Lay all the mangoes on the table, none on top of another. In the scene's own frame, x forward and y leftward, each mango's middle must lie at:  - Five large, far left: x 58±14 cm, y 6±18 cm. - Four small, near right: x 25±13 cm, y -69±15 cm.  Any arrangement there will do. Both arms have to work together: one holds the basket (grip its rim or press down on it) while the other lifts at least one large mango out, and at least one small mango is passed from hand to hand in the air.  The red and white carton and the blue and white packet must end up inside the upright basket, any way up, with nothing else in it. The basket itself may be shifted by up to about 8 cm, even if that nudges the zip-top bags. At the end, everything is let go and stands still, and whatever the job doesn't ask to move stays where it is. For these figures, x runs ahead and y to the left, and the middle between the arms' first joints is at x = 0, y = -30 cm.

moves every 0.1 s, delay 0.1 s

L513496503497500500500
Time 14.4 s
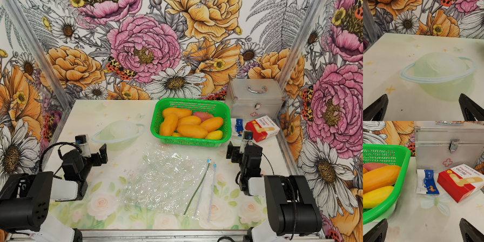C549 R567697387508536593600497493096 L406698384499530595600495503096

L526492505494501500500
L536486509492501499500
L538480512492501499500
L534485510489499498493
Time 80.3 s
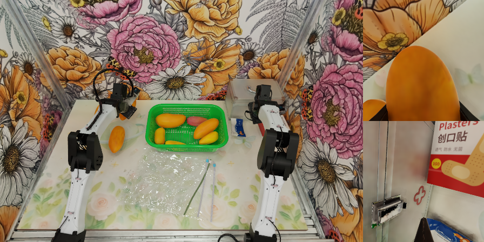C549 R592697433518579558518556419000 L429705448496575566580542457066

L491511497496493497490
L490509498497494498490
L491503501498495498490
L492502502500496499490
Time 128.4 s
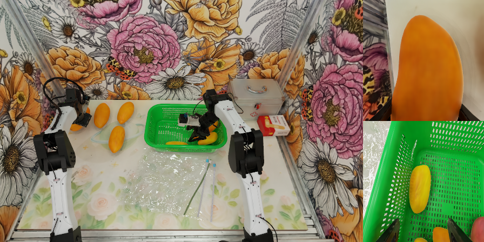C549 R510697398441581495487497599065 L368712432465583543590543489067

R492514502497500504500 L494499499
R492514501497500504500 L494499499
R492514500496500504500 L494498498
R492514500496500504500 L495498497
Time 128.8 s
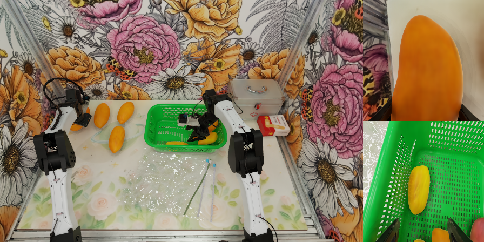C549 R509698399441581495487496599065 L368712433465583544590543490067

R493512500497499503500 L497498497
R495508500498499502500 L498497496
R497503500 L498497497
L498497497
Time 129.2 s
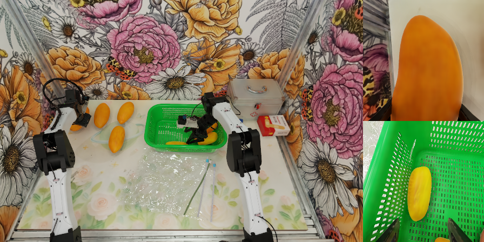C549 R507702398439579492487500599065 L367713433465582545590543491067

R500497501 L499497497
R501498501 L500498497
R501498501 L502498498
R501498501 L502498499
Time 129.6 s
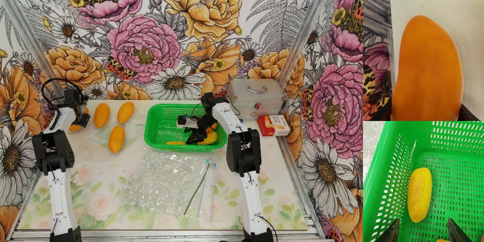C549 R507702398438578492486500599065 L366712432465582545590543492067

R501498501 L502498500
R501498501 L502498500
R501498501 L502498501
R501498501 L502498501
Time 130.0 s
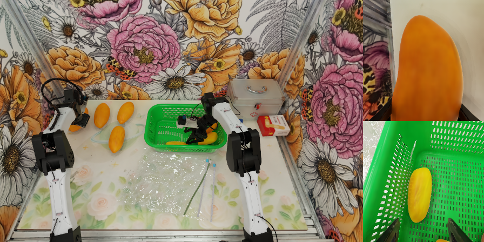C549 R507702398438578492486500599065 L366712432465583544590543492067

R501498501 L502499501
L501499501
L501499501
hold
hold
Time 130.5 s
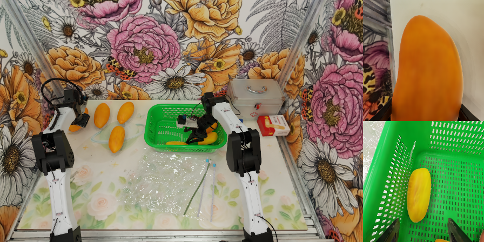C549 R507701399438578492486499599065 L366712432465583544590543492067

hold
R492509498
R484519498500498500500
R478527497
R477531496
R483530497
R488528499
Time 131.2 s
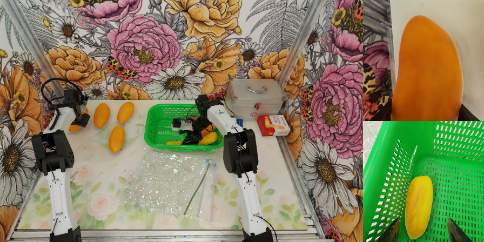C549 R500706397438578491482498598065 L366712432465583544590543492067

R490524501
R493520501
R494519500
R494520498497502499500
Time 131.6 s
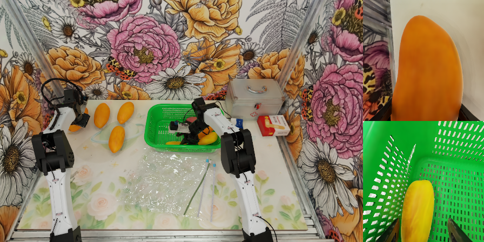C549 R498709398438578492483497599065 L366712432465583544590543492067

R494520497497501499500
R494521498497501499483
R494521499497501499483
R494520500497502499490
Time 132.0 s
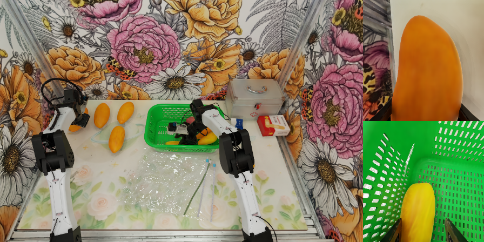C549 R496711398438578491483498599053 L366712432465583544590543492067

R495517501
R497513501
R498510501
R499509501
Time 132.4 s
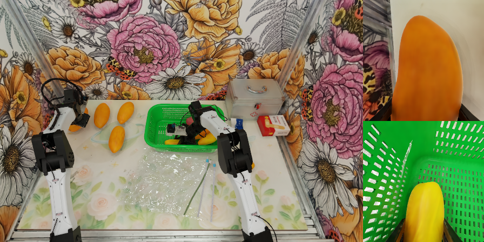C549 R495714398438578491484499599048 L366712432465583544590543492067

R499509500
R499509500
R499508499
R500508499
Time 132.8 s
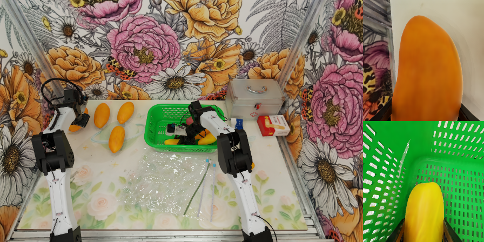C549 R495715398438578491485499599048 L366712432465583544590543492067

R501506498
R501504498
R501502498
hold
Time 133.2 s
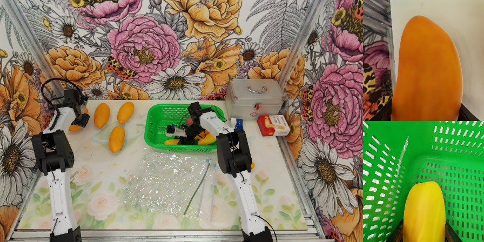C549 R495716398438578491485500599048 L366712432465583544590543492066

hold
hold
R501500500500499500460 L500499501500500500525
R501500500500499500460 L500499501500500500525
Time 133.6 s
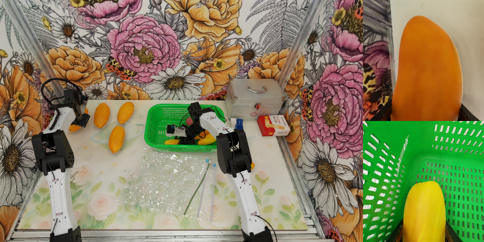C549 R495716398438578491485500599038 L366712432465583544590543492068

R501499500501500500462 L500499501500500500522
R500499501501500500462
R501495501501500500462 L505486496500501499500
R502490501 L509473491
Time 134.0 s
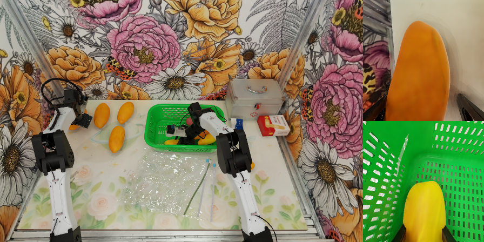C549 R495717398438578491485500599038 L366712432465583544590543492090

R503487501 L512463488
R507474503504499500490 L520455486502503498500
R510460505506499500490 L528456484502505496500
R513447507511499501490 L533468485501507495500
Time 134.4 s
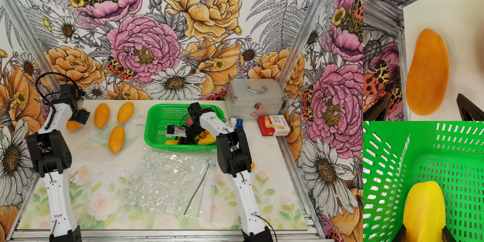C549 R495716397439579489484501599038 L369697428465581547590543492090

R516436511515499501490 L533478488501507494500
R518432512517499502490 L529489490501507493500
R521430511518499502490 L531494491501508493500
R522432509518499501490 L533494492503509492500
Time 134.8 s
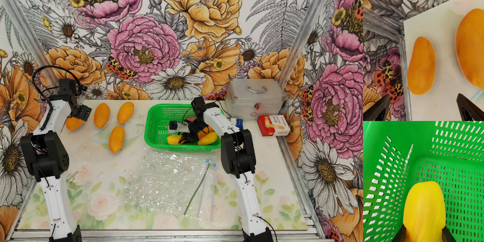C549 R499706399439579495484493598038 L376690425470581551590541488090

R521439506517499500490 L532491496504509493500
R524443499514501499490 L538487500508511492496
R526446492511502498490 L543485502511513491500
R531453483507504497490 L549490501512516490500
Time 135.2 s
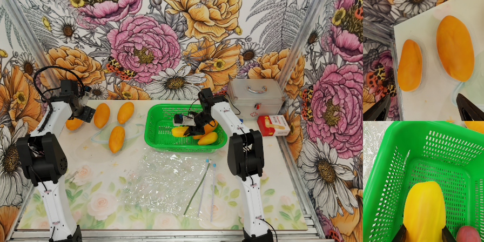C549 R505694401440580505484482597038 L384687422479581555592536482088

R533458478504505497490 L553490504514517490500
R534464473501506496490 L554491507515517490500
R534468471500507496490 L554491508515516489500
R533472468498508496490 L553491509514513488500
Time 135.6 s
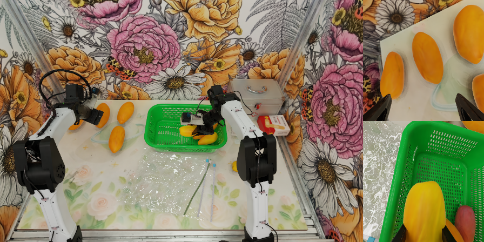C549 R515685393444582508489483598038 L400686420495575566591530472087

R533475466497509496490 L553490508513511487500
R533478466497509497490 L553490508511508486500
R533481466497509497490 L553490507509507485500
R534485467497509497490 L552490506507504484500
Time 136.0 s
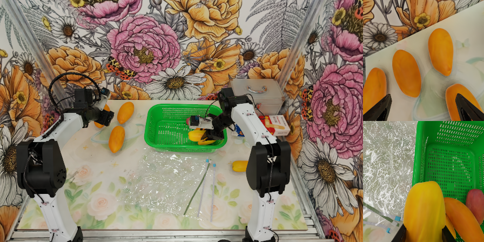C549 R525682383448585507496489599038 L414684422509569572592523467087

R534488468497509498490 L551491504505503484500
R534492468498509499490 L551492503502500483500
R534495469499508499490 L550492503499499482500
R532497470500507500490 L550493503497497481500
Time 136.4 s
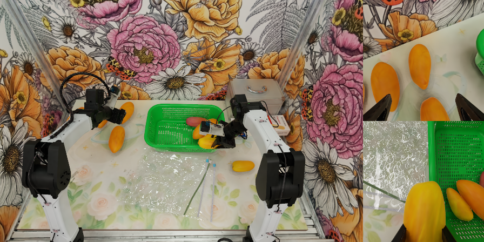C549 R534682374450586506504495600038 L427683422517565574593513467087

R531499472501505500490 L549492506495496480500
R531502473502504501490 L549497506492494480500
R531504475503503501490 L549506505487493480500
R530506476504502502490 L548516503483492481500
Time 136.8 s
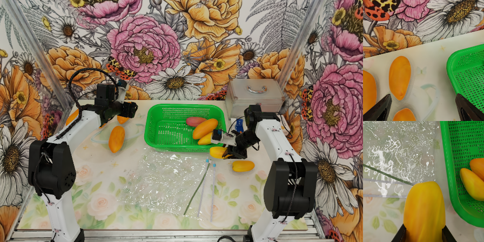C549 R545686365451587506512500599038 L442675424525561575595497471087

R528507479505502503490 L547520502480491481500
R526508480505501503490 L546521500479491482500
R524509481506501504490 L545521499479492483500
R523511483507500504490 L545523496480493484500
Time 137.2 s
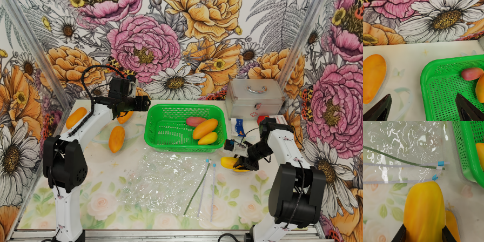C549 R557694356450587506518504598038 L459672426532565569595474481087

R522513483507500504490 L546526494480494485500
R521516485507500504490 L547529491481497487500
R519519487507499503490 L548529491483499488500
R517523490507499503490 L548531488485502490500
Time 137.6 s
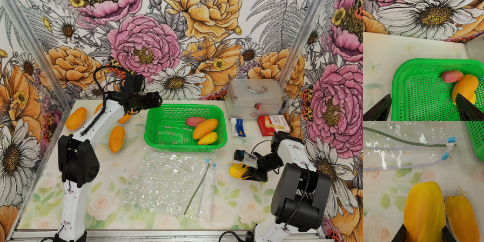C549 R564701350448585507520504598038 L471672426538568563591460488087

R515527492506499503490 L547532488487504491500
R511530495505499503490 L546533486490507492500
R508530498505499502490 L546534486493510493500
R504523502505499501490 L545535484498513494500
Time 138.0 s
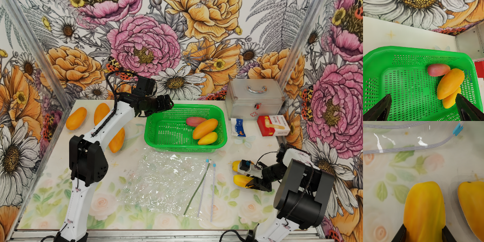C549 R569711346446584508521504598038 L484676422545569556587452489087

R502516504506499501490 L544539483502516496500
R501507505505500501490 L543540481506518497500
R500501504504500501490 L543525482512521496500
R500498503503500502490 L544512485518521495500
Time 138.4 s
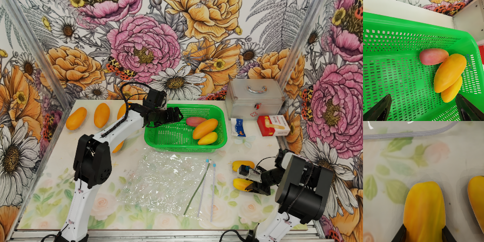C549 R570717346447584509520502598038 L495691415553570548584450480087

R499497501503500502490 L544502487521522494500
R498496501502500502490 L534491493518516494500
R498496501502501502490 L532492496517514494500
R498496500 L529495497515513495500
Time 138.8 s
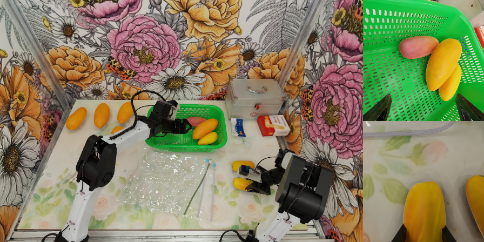C549 R570717347447584510520501598038 L504697411562563546578451461087

R499497500 L528503495513512496500
R499497500 L523506495509510498500
R499497500 L521513496506509499500
R500498500 L518519498504507500500
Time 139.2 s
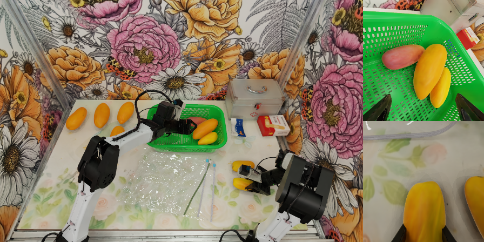C549 R569717347445583511521500598038 L510694410568555548573454450087

R500498500 L517523500503506500500
R500498500 L517525500502506500500
L517523500502506500500
L517518501502505500500
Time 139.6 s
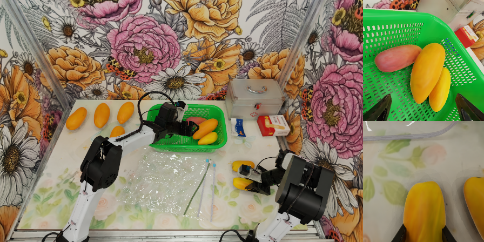C549 R569717347445583512521499598038 L513697410569554547572455447087

L517516501503505499500
L517516501503505499500
L514517500502505500500
L511517500501505500500
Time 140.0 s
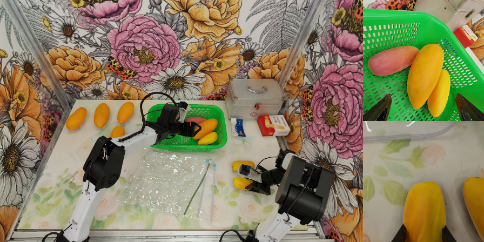C549 R570717347446583512521499598038 L516698411571553547570455445087

L509515499501504500500
L509514499501504500500
L508514499501504500500
L508515499501504501500
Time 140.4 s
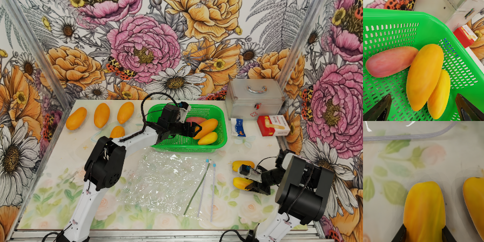C549 R570717347446583512521499598038 L516698411571552547570456444087

L507514498500503501500
L505509498
L503502499
L502497501
